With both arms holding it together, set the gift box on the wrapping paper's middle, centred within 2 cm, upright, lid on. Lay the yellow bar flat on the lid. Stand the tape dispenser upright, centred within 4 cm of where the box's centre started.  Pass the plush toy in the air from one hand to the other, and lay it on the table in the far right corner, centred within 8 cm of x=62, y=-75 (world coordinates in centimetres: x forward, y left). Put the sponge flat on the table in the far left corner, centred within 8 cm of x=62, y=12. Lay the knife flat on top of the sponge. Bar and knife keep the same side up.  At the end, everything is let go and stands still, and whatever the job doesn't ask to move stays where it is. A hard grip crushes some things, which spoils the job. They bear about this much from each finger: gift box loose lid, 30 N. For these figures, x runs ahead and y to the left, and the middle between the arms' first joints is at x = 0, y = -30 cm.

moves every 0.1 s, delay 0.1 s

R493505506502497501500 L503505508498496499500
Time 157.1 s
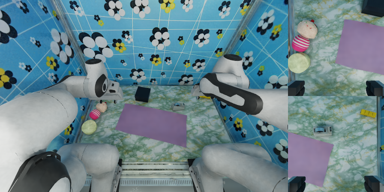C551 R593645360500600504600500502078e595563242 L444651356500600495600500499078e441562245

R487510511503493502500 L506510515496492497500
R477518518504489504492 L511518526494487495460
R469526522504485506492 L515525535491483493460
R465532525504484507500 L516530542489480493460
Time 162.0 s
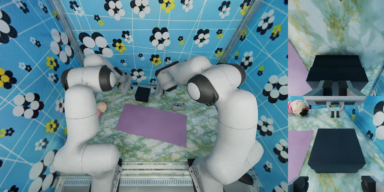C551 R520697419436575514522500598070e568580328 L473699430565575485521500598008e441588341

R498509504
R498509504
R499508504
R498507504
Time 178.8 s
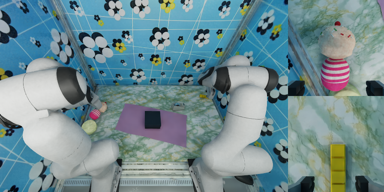C551 R644711422500600498524502597054e603588340 L402689375500600500588500453078e433559297

R499517505
R499511504
R499509504
R499508504
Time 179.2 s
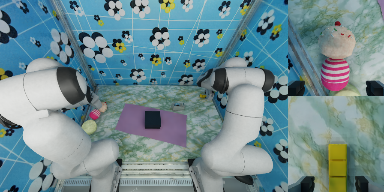C551 R644716423500600497524502597054e604591342 L402689375500600500588500453078e433559297

R498509504
R498510504
R498511504
R499509504
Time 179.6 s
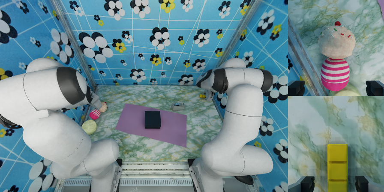C551 R644718423500600497524502597054e604592343 L402689375500600500588500453078e433559297

R499506504
R499503504
R499501504
R498500504
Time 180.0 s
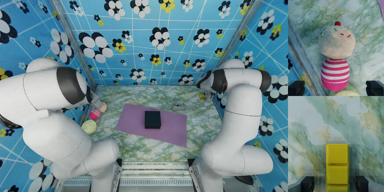C551 R644720423500600498524502597054e604593344 L402689375500600500588500453078e433559297

R499500503
hold
hold
hold
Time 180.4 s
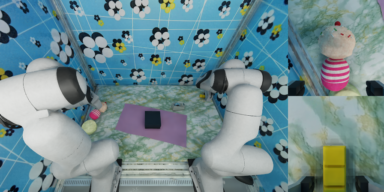C551 R644720424500600499524501597054e605593344 L402689375500600500588500453078e433559297

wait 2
R499500499500500500495
R499500499500500500495
R500500499500500500493
R500500499500500500493
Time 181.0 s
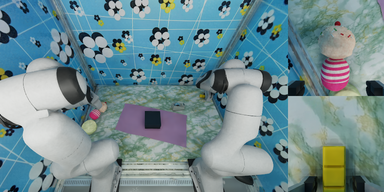C551 R644720424500600500524500597046e605593344 L402689375500600500588500453078e433559297

R500500499500500500495
R500500499500500500493
R500500499500500500493
R500500499500500500493
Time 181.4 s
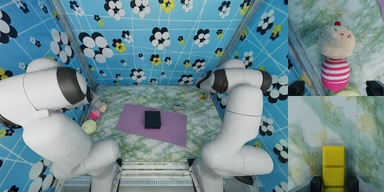C551 R644720424500600500524500597031e605593344 L402689375500600500588500453078e433559297

R500500499500500500493
R500500499500500500493
R499500499500500500493
R499500499500500500495
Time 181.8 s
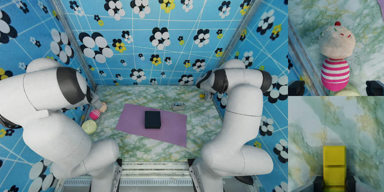C551 R644720424500600500524500597027e605593344 L402689375500600500588500453078e433559297

R499500499500500500495
R497483498500500500506
R495467496
R484451490
R472439482
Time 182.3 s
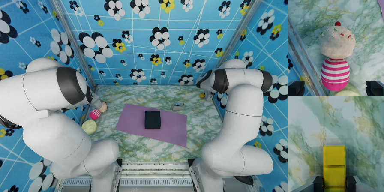C551 R644718425500600501524499597027e604592342 L402689375500600500588500453078e433559297

R462441474
R457449467
R457459464497501499500
R459467462496501498500
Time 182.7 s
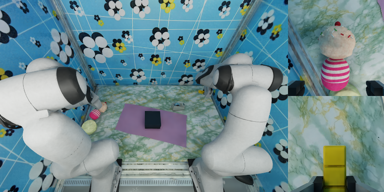C551 R634704423498600503523497597027e601582335 L402689375500600500588500453078e433559297

R461473462496500497500
R462475463496500497500
R461479464497500497500
R460481464498499497500
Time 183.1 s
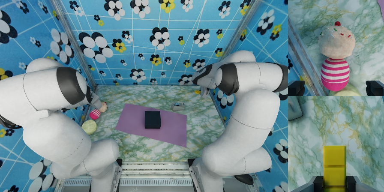C551 R622698416497600501522499598027e596574328 L402689375500600500588500453078e433559297

R460484464498499497500
R460487464499499497500
R459489464499498497500
R459490464499498497500
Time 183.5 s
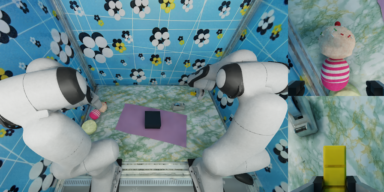C551 R610696410497600500520500598028e592570322 L402689375500600500588500453078e433559297

R459491465499498497500
R458491466500498497500
R458491466500498497500
R458491466500498497500
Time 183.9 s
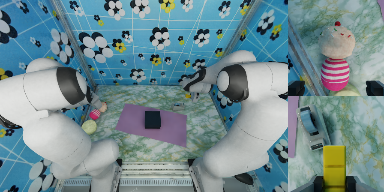C551 R597696403498600500517501598028e589567317 L402689375500600500588500453078e433559297

R458490466500498498500
R459490466
R460491466500498498500
R460491466500498497500
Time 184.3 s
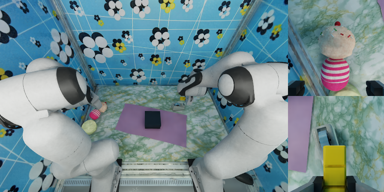C551 R584695396498600500515501599028e587564312 L402689375500600500588500453078e433559297

R460492466500498497500
R460492466500498498500
R460492467501498498500
R461492467501497498500
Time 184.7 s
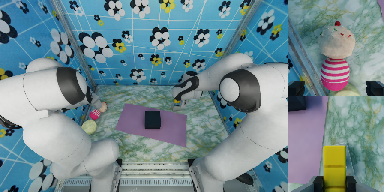C551 R571695390498600499513501599028e585563308 L402689375500600500588500453078e433559297

R461492467501497498500
R461492467501498498500
R462492468501498498500
R462492468501498497500
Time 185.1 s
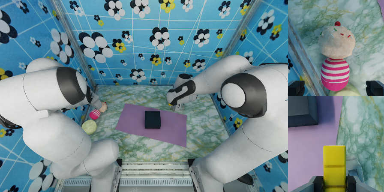C551 R558694383498600499510501600028e583562305 L402689375500600500588500453078e433559297

R463493468501498497500
R463493468501498497500
R464493469501498498500
R464493469501497498500
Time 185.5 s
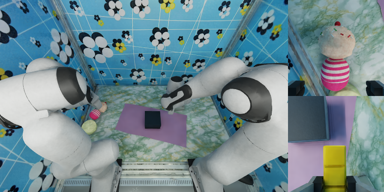C551 R545694376498600499507501600028e580561302 L402689375500600500588500453078e433559297

R465493469501497498500
R465493470501498498500
R465493470501498497500
R464493471502498497500
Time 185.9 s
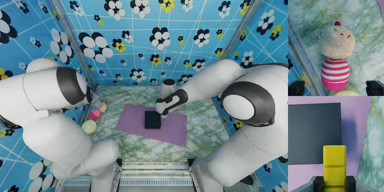C551 R533694369498600498504502600028e578561300 L402689375500600500588500453078e433559297

R464494472502498497500
R467496476502498497500
R476497482502499498500
R483504488501499497500
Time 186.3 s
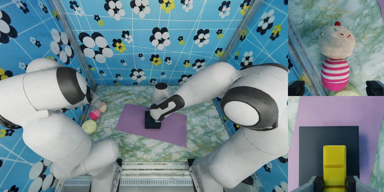C551 R522693361498600499502501600028e575561299 L402689375500600500588500453078e433559297

R489510492501499497500
R491514494501500497500
R492515496501500497500
R494516497501500497500
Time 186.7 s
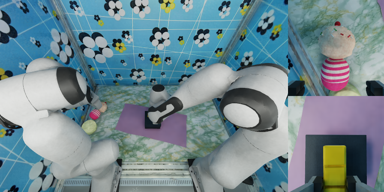C551 R518694358498600499501501600028e574561299 L402689375500600500588500453078e433559297

R495515499501500497500
R496515499501500497500
R497514500501500497500
R497514499501500497500
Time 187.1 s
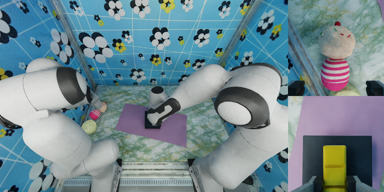C551 R517698358498600499500501600028e572563301 L402689375500600500588500453078e433559297

R497514499501500497500
R497511499502500497500
R497508499502500497500
R497505499e499503506
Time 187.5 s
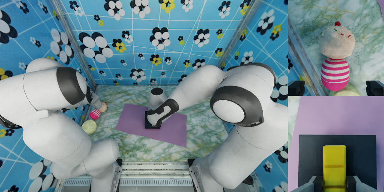C551 R517701358498600499500501600028e570564303 L402689375500600500588500453078e433559297

R498503499e500502505
R499503500
R501503501
R501503502
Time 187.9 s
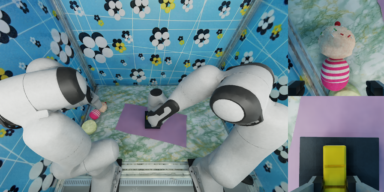C551 R516701357498600499500501600028e570564303 L402689375500600500588500453078e433559297

R501503501
R501503501
R501503501
R501503501
R501503501
R501503501
R501503501
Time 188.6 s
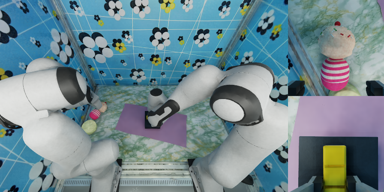C551 R516701358499600500500500600028e570564304 L402689375500600500588500453078e433559297

R500503500
R500502500
hold
hold
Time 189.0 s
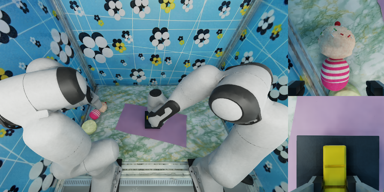C551 R516702358500600500501500600028e570564304 L402689375500600500588500453078e433559297

hold
hold
R500499500499500500526
R500499500499500500526
R500499500499500500518
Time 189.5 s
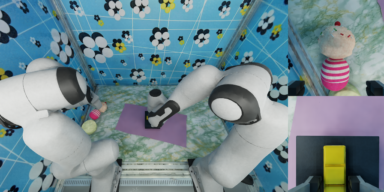C551 R516702358500600500500500600045e570565304 L402689375500600500588500453078e433559297

hold
hold
hold
hold
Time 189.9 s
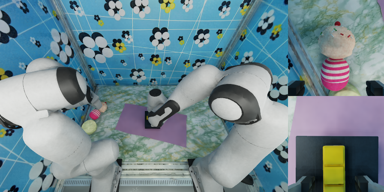C551 R516702358500600500501500600053e570565304 L402689375500600500588500453078e433559297

hold
R500491499
R500481499
R504469501
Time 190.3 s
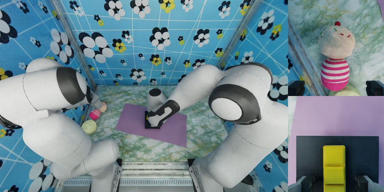C551 R516702358501600500501500600053e570564304 L402689375500600500588500453078e433559297

R508457503
R519458508501499501524
R529464512501498501524
R537476515501498502513
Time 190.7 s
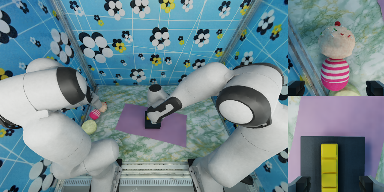C551 R517694361501600499500501600072e573562301 L402689375500600500588500453078e433559297

R543488516
R546495516500498501500
R546497515
R544497515
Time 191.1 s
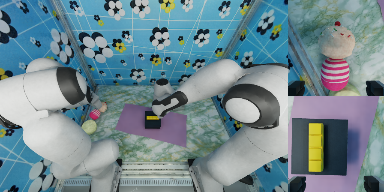C551 R528691369501600499498501600077e578561299 L402689375500600500588500453078e433559297

R542496515501498502500
R541496515501498502500
R540497515501498502500
R540497516501498502500
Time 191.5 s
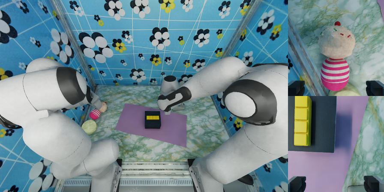C551 R541691376502600499496501600077e580561301 L402689375500600500588500453078e433559297

R539498517501498502500
R539498518501498502500
R538499520501498502500
R537499522501498502500
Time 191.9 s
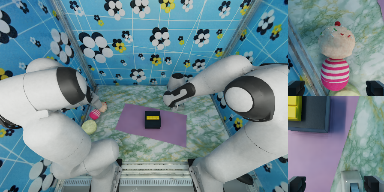C551 R553691381502600499494501600077e583561302 L402689375500600500588500453078e433559297

R534500522501498502500
R524502517
R520503515
R517504514500499501500
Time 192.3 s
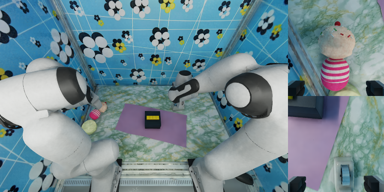C551 R563690387501600500492500600077e585561304 L402689375500600500588500453078e433559297

R516504513
R516503513
R514503511500499501500
R511502509
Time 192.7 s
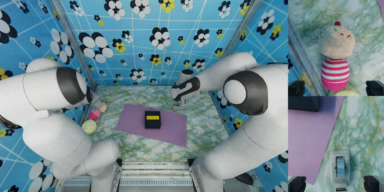C551 R568691391501600500491500600077e586562306 L402689375500600500588500453078e433559297

R509502507
R508501507
R509501507
R509501507500499502500
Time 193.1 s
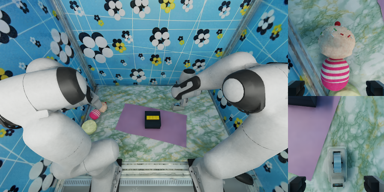C551 R571691393501600500491500600077e586562307 L402689375500600500588500453078e433559297

R507501505
R504501503
R502501502
hold
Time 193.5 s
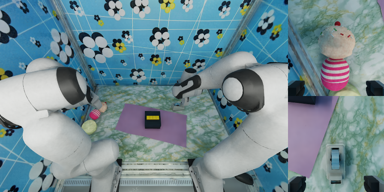C551 R573691394501600500490500599077e587562308 L402689375500600500588500453078e433559297

hold
hold
hold
R498501500
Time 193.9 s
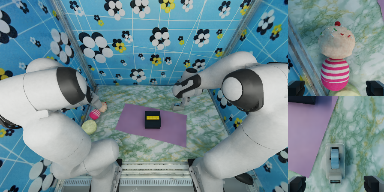C551 R573691394500600500490500599077e587563308 L402689375500600500588500453078e433559297

R498500500
R498500500
hold
hold
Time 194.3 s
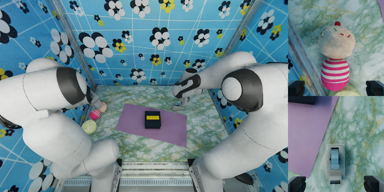C551 R573691394500600500490500599077e587563309 L402689375500600500588500453078e433559297

hold
R498510499
R497519499500499500500
R496532499
R497541500
R497535500
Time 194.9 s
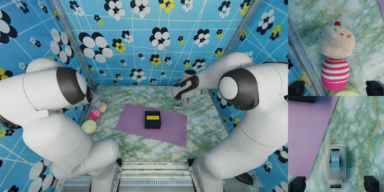C551 R573696394500600499489501599077e585564311 L402689375500600500588500453078e433559297

R497532500
R497527502
R496522503
R496519502
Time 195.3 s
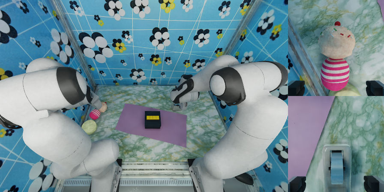C551 R573706393501600499489501599077e583569319 L402689375500600500588500453078e433559297

R496516502
R496513502
R497511502
R497510502
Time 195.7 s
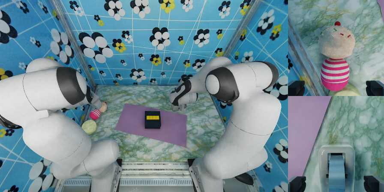C551 R573711393501600499489501599077e582571322 L402689375500600500588500453078e433559297

R497510502
R497510502
R497508502
R497505502
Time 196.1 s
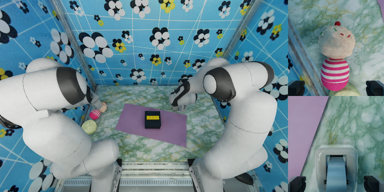C551 R573714393501600499489501599077e581573324 L402689375500600500588500453078e433559297

R497502502
R497500502
R497499502
hold
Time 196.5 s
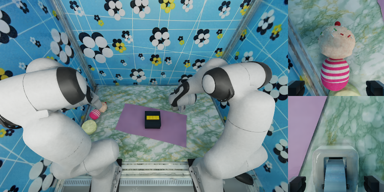C551 R572715394501600499489501599077e581574325 L402689375500600500588500453078e433559297

hold
hold
hold
hold
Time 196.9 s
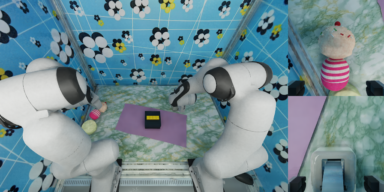C551 R572715394500600500489500599077e582574326 L402689375500600500588500453078e433559297

hold
hold
R500500499500499500494
R500500499500499500494
R501500499500499500489
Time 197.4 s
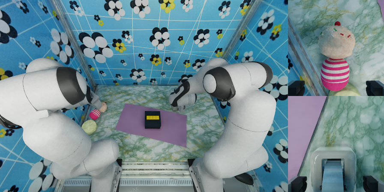C551 R572715394500600500489500599070e582574326 L402689375500600500588500453078e433559297

R501500499500500499489
R501500499500500499489
R501500500500500500489
R501500500500500500489
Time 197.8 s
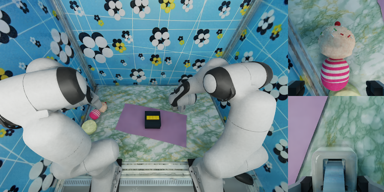C551 R572715394500600499488500599054e582574326 L402689375500600500588500453078e433559297

R501500500500500500489
R501500500500500500494
R501500500500500500494
R501490500500500500494
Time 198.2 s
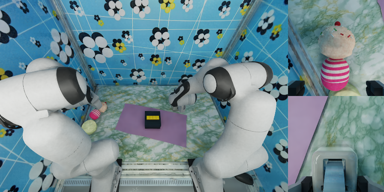C551 R572715394500600499488501599053e582574326 L402689375500600500588500453078e433559297

R501479500500500500504
R498465501500501500500
R495452502500503500500
R485447506500508499500
